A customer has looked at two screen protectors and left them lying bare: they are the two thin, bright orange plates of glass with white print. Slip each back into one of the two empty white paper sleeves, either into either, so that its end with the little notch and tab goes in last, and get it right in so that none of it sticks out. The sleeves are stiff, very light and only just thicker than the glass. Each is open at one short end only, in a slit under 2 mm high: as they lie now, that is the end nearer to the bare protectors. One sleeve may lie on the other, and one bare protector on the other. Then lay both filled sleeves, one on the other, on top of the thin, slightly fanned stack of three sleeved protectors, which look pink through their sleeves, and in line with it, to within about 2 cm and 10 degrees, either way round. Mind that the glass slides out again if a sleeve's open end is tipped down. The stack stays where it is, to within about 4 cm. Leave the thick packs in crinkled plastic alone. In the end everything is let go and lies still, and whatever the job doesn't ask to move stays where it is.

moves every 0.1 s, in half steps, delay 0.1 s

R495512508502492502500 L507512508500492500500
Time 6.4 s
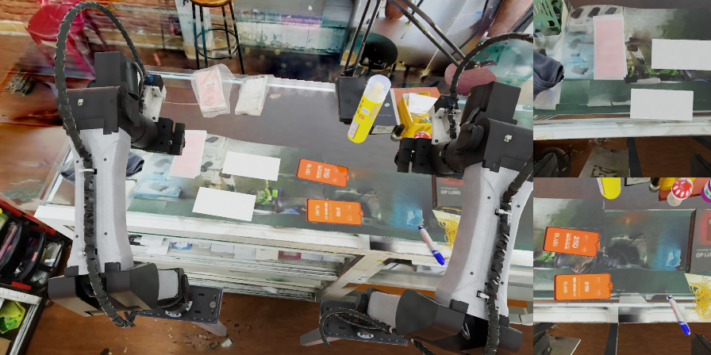C560 R581640339506588547599500488093 L447641353505590544599501487093

R491524515504484502500 L513522513500484500500
R480546530508470505500 L524542524498468498500
R471556540515458507500 L531550534500456498500
R477532536516466505500 L518534531504460500500
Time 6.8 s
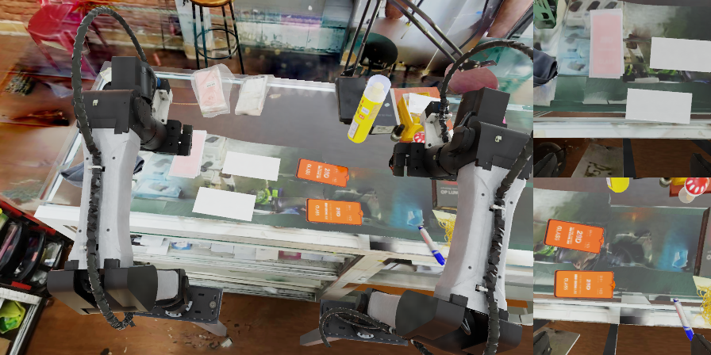C560 R580647341500589545600503495093 L450647355503591542600500493093

R475528544520460505500 L515538537506452500500
R472530552525456506500 L515544543506446500500
R477528540518464505500 L511538535504456500500
R473536542519460507500 L517544537502454500500
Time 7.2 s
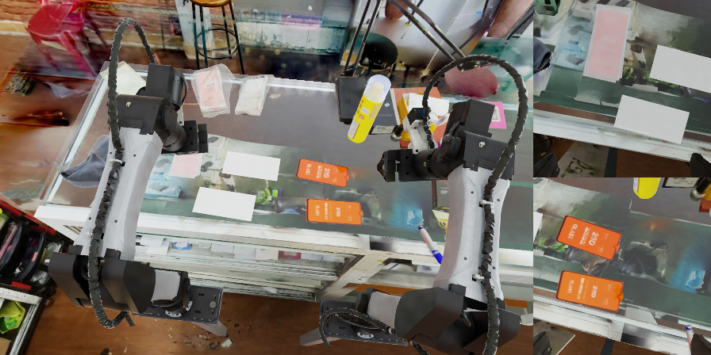C560 R577653345490587548599506510093 L454653358496591541600500509093

R472540550521454507500 L517546539504448500500
R477536540517464507500 L510536531504456502500
R473546542517460509500 L516546533502454502500
R471544546519456509500 L517548535504448502500
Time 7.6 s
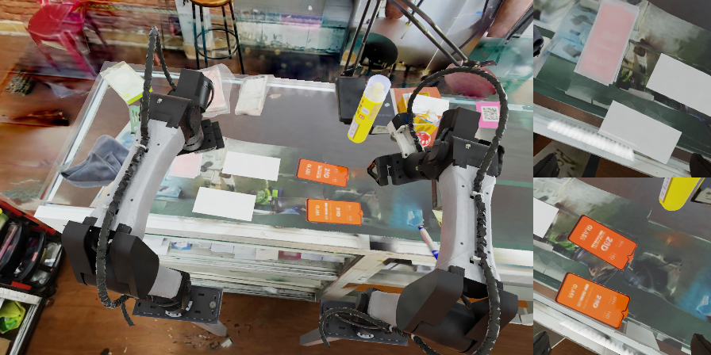C560 R573662350477584550595508530093 L460661364489592539596500529093

R475534538517462507500 L510538527502456502500
R473542540517460509500 L516546529502454502500
R469546542519454511500 L518548531502448502500
R472536534517462509500 L512536525504458504500
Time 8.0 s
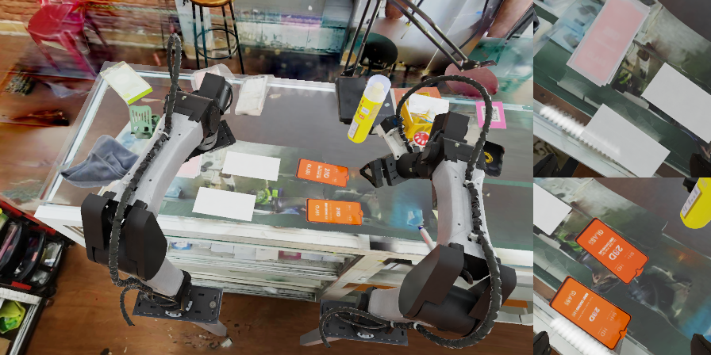C560 R571670355466580549588509546093 L463669369482592534588500547093

R471546536515460511500 L518538531504456502500
R465548537519456511500 L521534535506450502500
R470536530515464509500 L514524531506460504500
R466546531515460511500 L520536529502458504500
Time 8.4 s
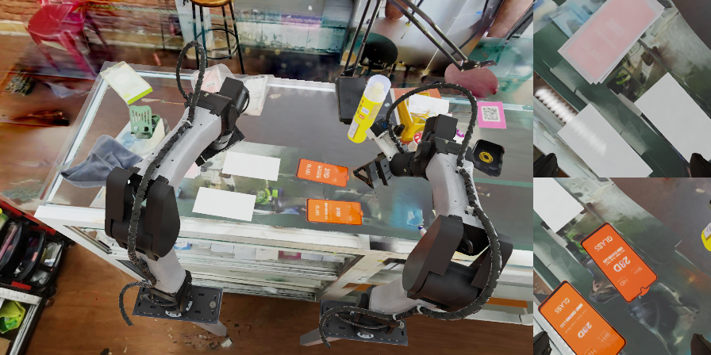C560 R568678361455577546579509561093 L467677373476592529577500564093

R462548535517454513500 L518540527502452504500
R466536529515462511500 L512528523504460504500
R462540533515458511500 L515540519500456506500
R459532541521454513500 L517544519498452506500
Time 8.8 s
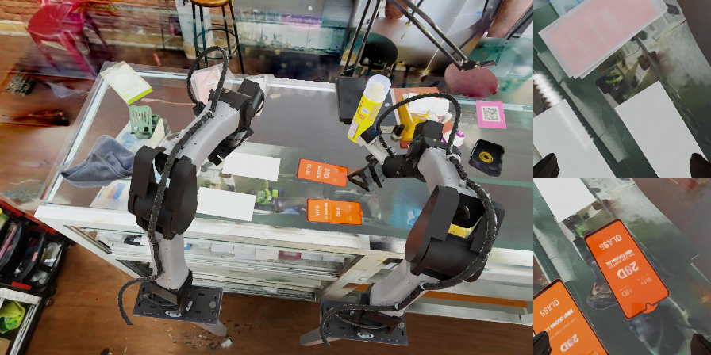C560 R566689364445574539567511573093 L472684379472593525564499577093

R465518537519460511500 L513530517498462506500
R464532533517458513500 L513542513496458506500
R462532527517458513500 L509540507494456506500
R464526527515462513500 L509532511496462506500
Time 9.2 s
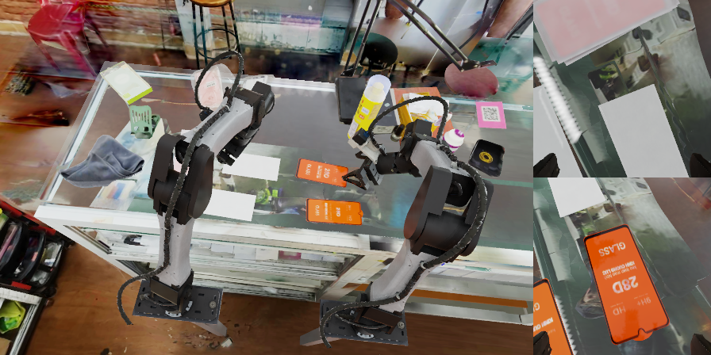C560 R563696371437570534552506585093 L476691384469593520548498587093

R463530515509464513500 L506536502495466508500
R466524506507468514500 L501532492493468509500
R470520506505472514500 L502528494493470509500
R472518500503476514500 L500528494493474509500
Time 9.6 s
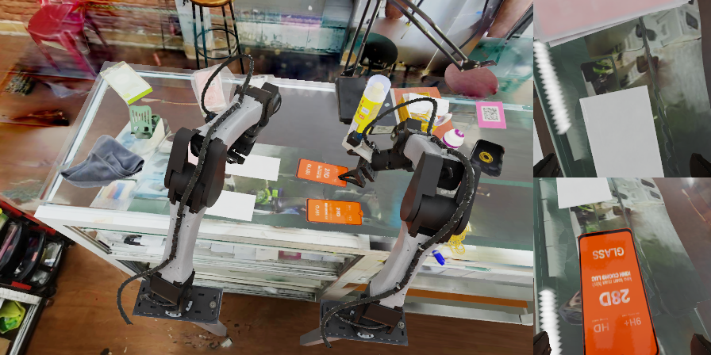C560 R561702375432567528540502592093 L479696387467593516535497594093

R472514496501478514500 L497524488491478509500
R473506494499484512500 L493516484491484509500
R475502492497486512500 L493512482491488509500
R475500492497488512500 L495514482490488507500
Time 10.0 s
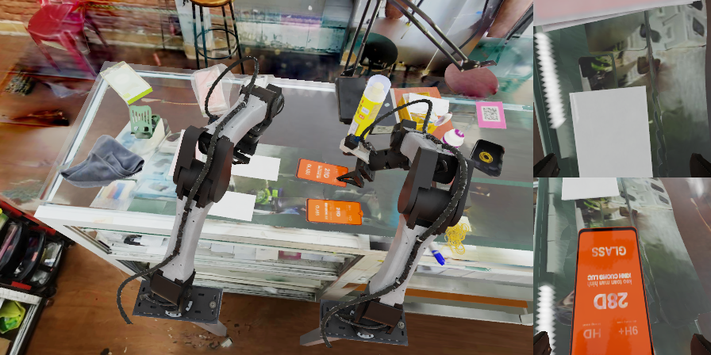C560 R560706377428566524530499595093 L480701389465593512524497597093

R477502492497490512500 L495518484488488507500
R477506492495490512500 L497522484488488507500
R477506490493490513500 L495520482488488507500
R477502492493492513500 L494514478488492507500
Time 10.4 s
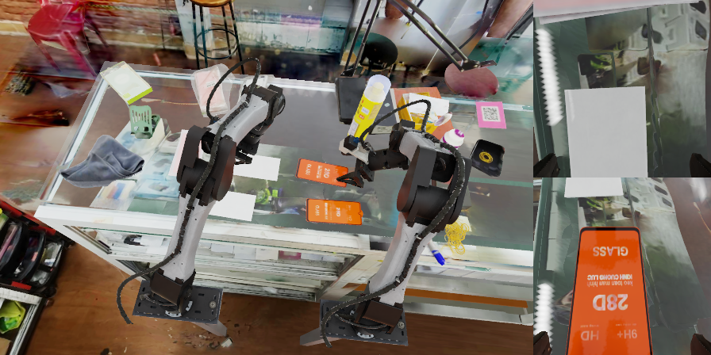C560 R560707377428565522527497596093 L481702390465593511520496598093

R479498489493494513500 L494508478488494507500
R479494487493496513500 L492504478488496507500
R479494489493496513500 L492504478488498507500
R479494489493496513500 L492506476488498507500
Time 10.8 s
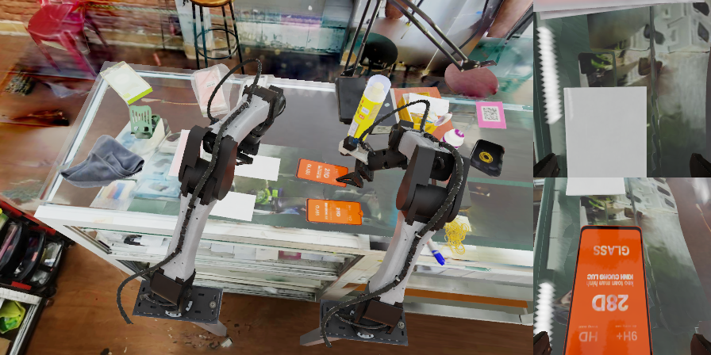C560 R559708377427565521525497597093 L481703390464593510517496598093

R479494489493496511500 L492506476488498507500
R481494489493496511500 L492506476488498507500
R481496489493498511500 L492506476488498507500
R481496489493498511500 L492506476488498507500
R481496489493498511500 L492506476488500507500
R481496489493498511500 L492506476488500507500
R481496489493498511500 L490506477488500507500
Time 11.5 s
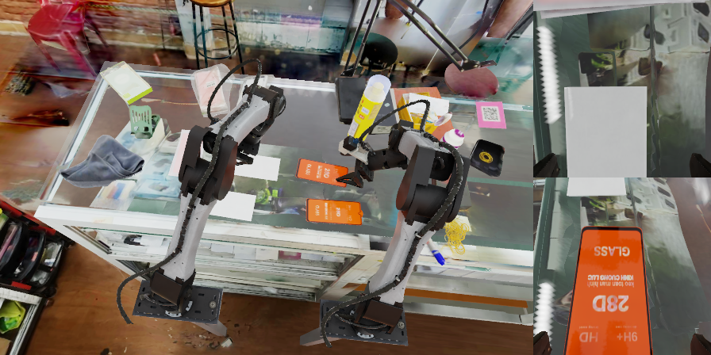C560 R559707377427565521525497597093 L481703390464593510517496599093

R483496489493498511500 L490506477488500507500
R487498491493498509500 L490506477488500507500
R494500494494498504500 L490506477488500507500
L490506477488500507500
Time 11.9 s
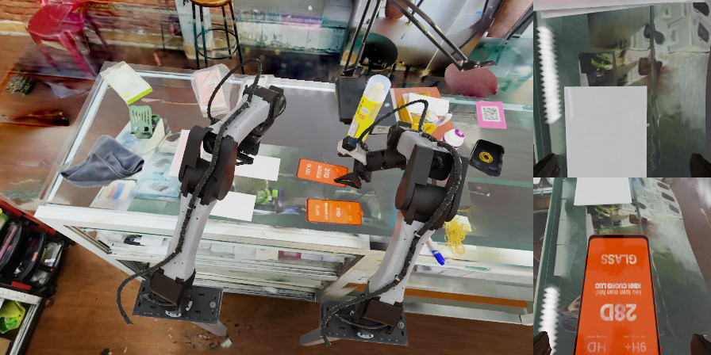C560 R557707376424562519524501597093 L481703390464593509517496599093

L490506479488500507500
L493506482490498505500
L495506488494498504500
L498506494
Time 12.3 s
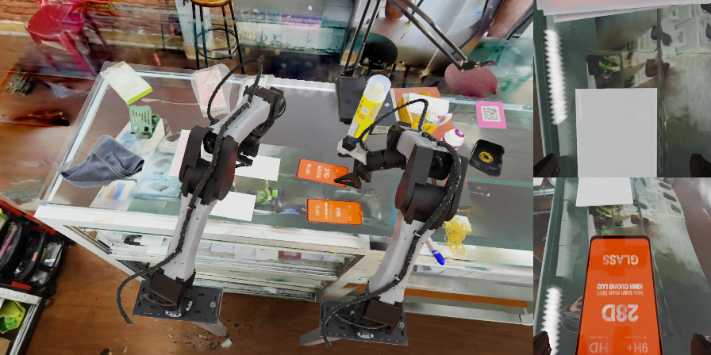C560 R557707376424562518524502597093 L480703388462592506517500599093

L498504496
L498504498
L498504498
L498504498
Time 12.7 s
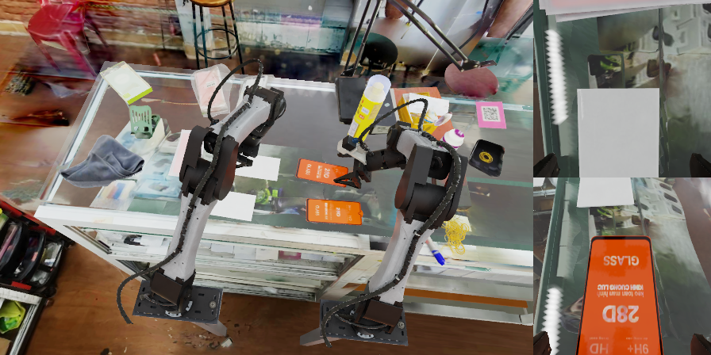C560 R557707376423562517524502597093 L480704388462592506516501599093

L498502498
L498502498
L498502498
R498506502 L500510498
R496514502502500500500 L502516498500500500500
R494524504504500498500 L506530496500500498500
R492534505 L510540495502500496500
R494542500 L512540501504498494500
R498546498 L513536507508498493500
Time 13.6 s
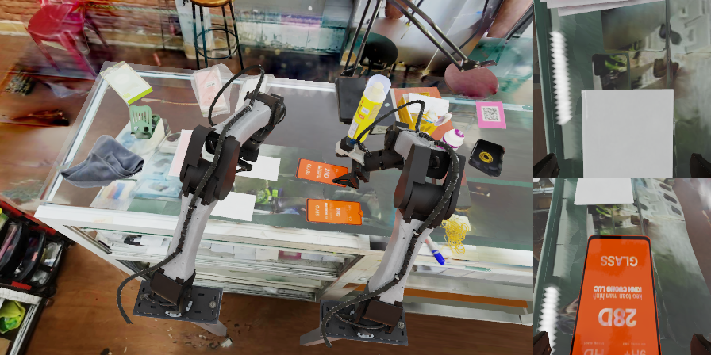C560 R556709376424562518522500597093 L480708385462592503517503599093

R500544498 L511530511508498495500
R502540498 L509532509506498496500
R504536496498502496500 L507530510506498496500
R504534494496502496500 L504536506
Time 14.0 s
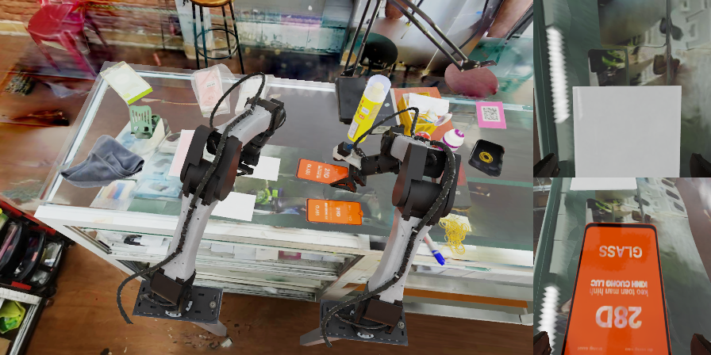C560 R555714376424562518522500598093 L481712386463593505516501599093

R509540483491502491500 L504534502
R512548475487500487500 L504532500500498498500
R514552473487500485494 L506530496496498498500
R516556469485500483494 L505532490494500496500
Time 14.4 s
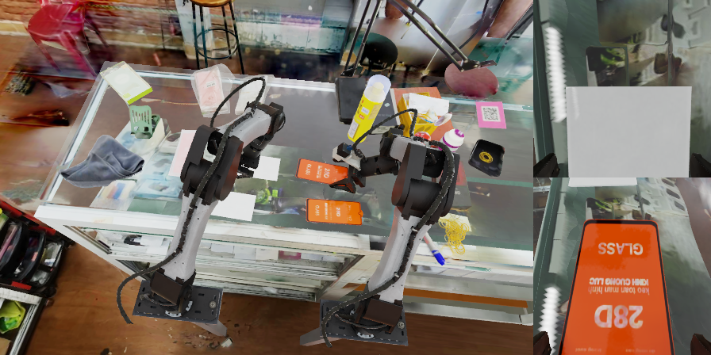C560 R555715376423562517522500597092 L481716385463593505516501599093

R516556469485500483491 L505534488492500497494
R514554471485500483494 L507534487492500497494
R514554471485500483491 L505534488492500497487
R514554471485500483494 L505534488492500497490
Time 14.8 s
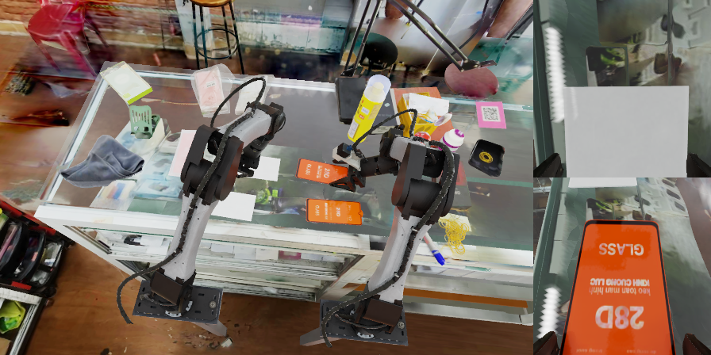C560 R555715376423561517522500597083 L481716385463593505516501599088

R516554471485500483500 L503534488492500497494
R516554471485500483500 L503534488492500497495
R514554471485500483500 L503534488492498497495
R514554471485500483500 L503534488492500497505
R516554471485500483494 L503534488492500497500
R516554471485500483494 L505534488492500497500
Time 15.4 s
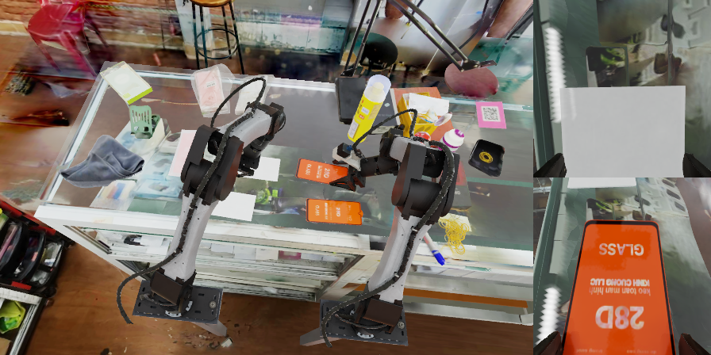C560 R555715376423561517522500597077 L481716385463593505516501599083

R516554471485500483500 L503534488492500497500
R516554471485500483500 L503534488492498497500
R514554471485500483500 L503534488492498497500
R516554471485500483500 L503534488492500497500
R516554471485500483500 L504518494496500498500
R514554471485500483500 L502502500498500498500
R514552473485500483500 L500474504500504500500
R514552473485500483500 L501446510502508498500
R514552473487500483500 L501444510502508498500
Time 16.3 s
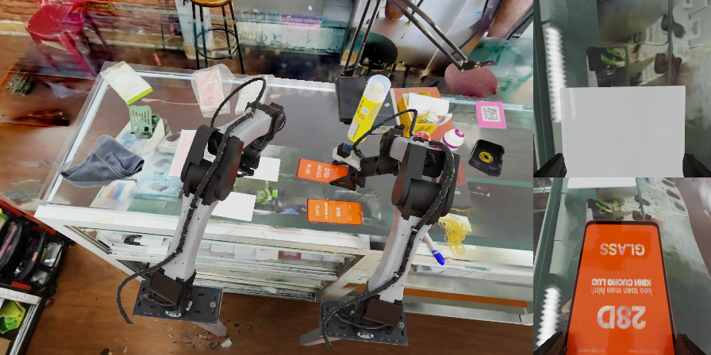C560 R555715376423561517522500597073 L481715385463593505516501599083

R511526481491502489500 L495450520504520500500
R505500492498502494500 L488458527504534500500
R499472490498504494500 L482462533506544500500
R493444486500508496500 L481466541508550499500
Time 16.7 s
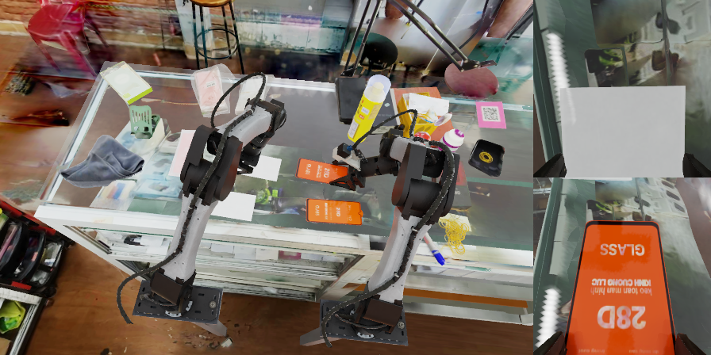C560 R555715376423561518522500597073 L482713386464593507526503596083

R491438487500508496500 L481470543510540499500
R472440478504520496500 L483474547512540501500
R456448471506532498500 L483476547512544501500
R456460471506532498500 L487474543512538501500
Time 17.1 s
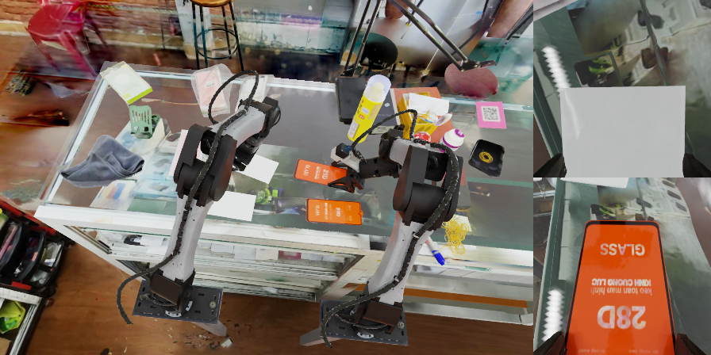C560 R552712370424562518527505596073 L480713389467594512545504589083

R457462491514538497500 L487472543514530501500
R460466503518544497500 L491474543514524501500
R464470501516544497500 L492476535514520501500
R458464503518546499500 L492480531514514499500
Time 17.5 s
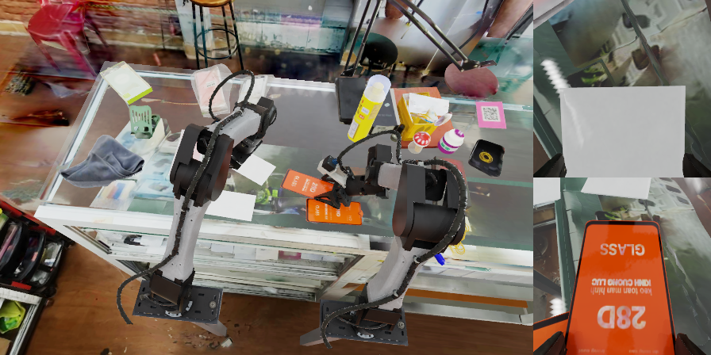C560 R541712358427563526540509591073 L479714392469594517557504582083

R457460511522550498500 L492484527514508499500
R463460509522548498500 L494482527514504499500
R459458513522550500500 L496490524512502499500
R455456519524554502500 L495496520510502499500
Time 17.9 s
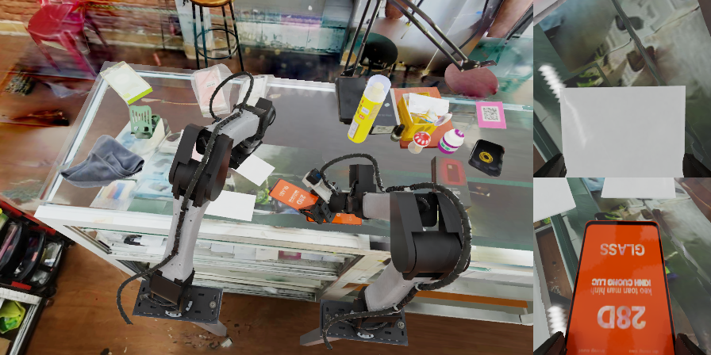C560 R531713350434566536555509583073 L478715393470593520560503580083

R466456523524548502500 L493498519510502499500
R463456545522542504500 L493506515508502499500
R469456568522536504500 L493512513
R477456570522530504500 L493512511
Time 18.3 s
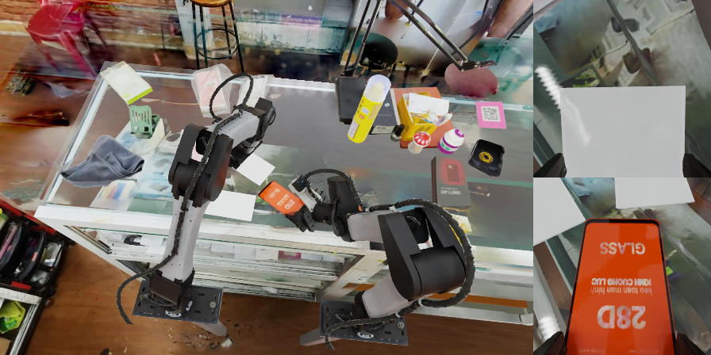C560 R523713347441567546566507575073 L479715394470593522561501579083

R475458568520522505500 L492520501498502500500
R477456570523518506500 L491528493494502500500
R475456570523514506500 L493534486490500501500
R477448570525512508500 L495538482488502501500
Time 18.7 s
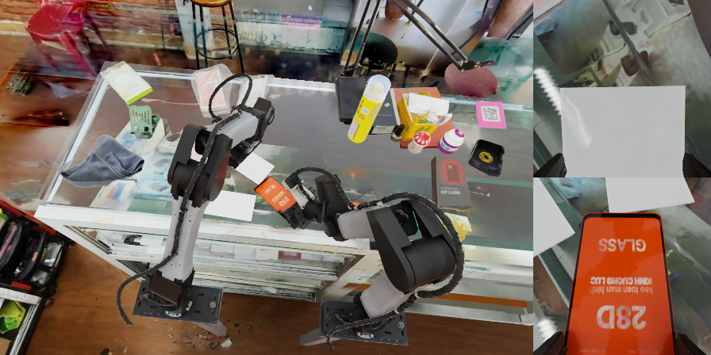C560 R519715349445568548570506571073 L477715395470592523560500580083

R482448563525512508500 L498542472484502499500
R488448557523512508500 L506546466482504497500
R488448555523512508500 L507552459478504498500
R488448555523510508500 L507556455476504498500
